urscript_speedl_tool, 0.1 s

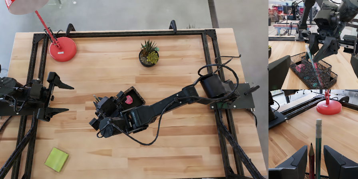R -145 730 182, -70 40 59, 66 7 74, 21. L -249 677 182, 100 2 -9, -9 -3 -100, 80. Camera 869, 1 95 31, 100 -1 0

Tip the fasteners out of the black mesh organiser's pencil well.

speedl(in_tool([-0.046, -0.005, -0.001, 0.00, 0.00, 0.00]), a=5) # right
rq_move(196) # right
speedl(in_tool([0.000, 0.000, 0.000, 0.00, 0.00, 0.00]), a=5) # left
rq_move(0) # left
